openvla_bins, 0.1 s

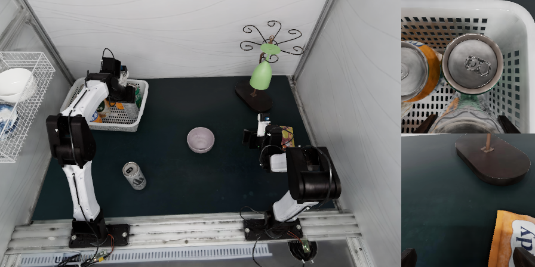R 234 -9 994, -11 -46 88, 99 -3 11, 89. L -320 -154 1010, 3 7 100, 100 6 -3, 57. Camera 892, 0 -54 -84

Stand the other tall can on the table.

128 128 128 128 128 128 255 129 124 116 126 128 128 119
